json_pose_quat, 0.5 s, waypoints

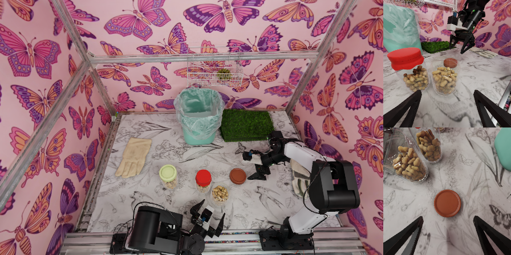R 287 -199 85, 1 62 -78, 100 -3 0, 93. L 109 -14 86, 81 -58 -13, -58 -81 0, 94. Camera -109 66 893, 63 0 -77, -2 -100 -2
{"right": {"position": [0.287, -0.199, 0.085], "rotation": [0.230, -0.677, -0.658, -0.234], "gripper": 0.093}, "left": {"position": [0.109, -0.014, 0.086], "rotation": [0.201, 0.715, -0.230, 0.629], "gripper": 0.094}}

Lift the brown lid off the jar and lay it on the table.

{"done": true}
